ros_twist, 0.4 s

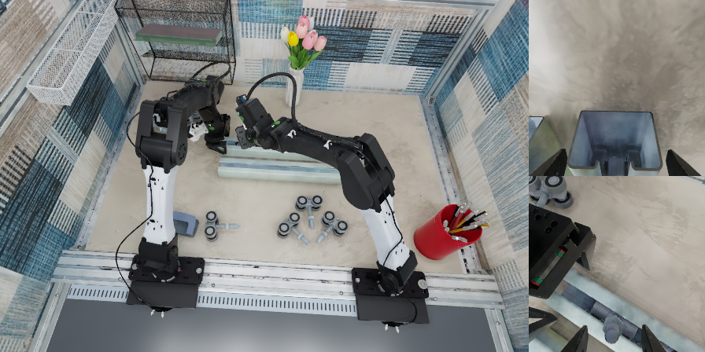R 420 119 110, 61 35 -71, 49 -87 0, 39. L 428 196 36, -1 -24 -97, 100 0 -1, 73. Camera -191 41 877, 51 1 -86, 6 -100 2

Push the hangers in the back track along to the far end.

right_twist: {linear: {x: -0.001, y: 0.000, z: 0.000}, angular: {x: 0.00, y: 0.00, z: 0.00}}
right_gripper: {position: 0.040}
left_twist: {linear: {x: -0.001, y: -0.001, z: 0.000}, angular: {x: 0.00, y: 0.01, z: 0.00}}
left_gripper: {position: 0.074}
